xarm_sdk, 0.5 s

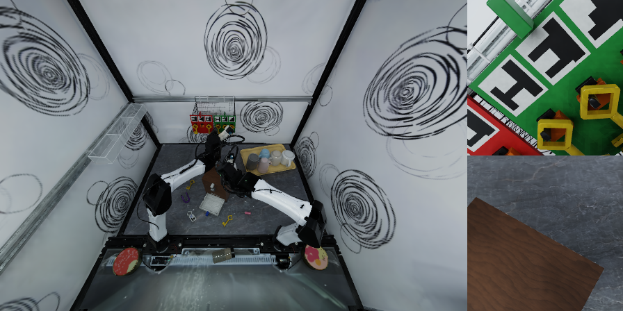R 290 -36 255, 73 23 -65, 18 -97 -14, 46. L 520 21 345, 100 -2 0, -1 -70 -72, 46. Camera -121 -57 892, 64 -1 -77, -1 -100 1
right.set_servo_cartesian([290.0, -36.0, 254.9, -167.7, -48.5, 1.1])
right.set_gripper_position(410)
left.set_servo_cartesian([519.5, 21.2, 345.4, -89.8, -44.3, -91.4])
left.set_gripper_position(417)

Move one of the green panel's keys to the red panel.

right.set_servo_cartesian([216.3, -38.2, 228.8, -161.7, -32.4, -9.6])
right.set_gripper_position(411)
left.set_servo_cartesian([539.7, 22.8, 334.3, -92.3, -43.7, -88.6])
